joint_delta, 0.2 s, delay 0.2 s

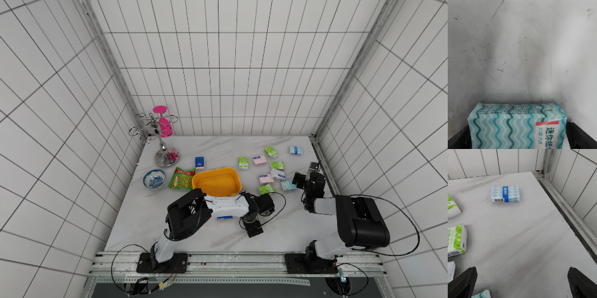R joints -6 90 23 40 10 4, 381 -376 81, 86 -27 -44, -29 -96 2, 93. L joints -66 118 79 -42 0 3, 162 -70 14, 5 -14 -99, -94 -35 0, 93. Camera -120 48 890, 65 1 -76, 0 -100 -1

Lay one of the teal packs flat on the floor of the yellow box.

L500501500504500500499
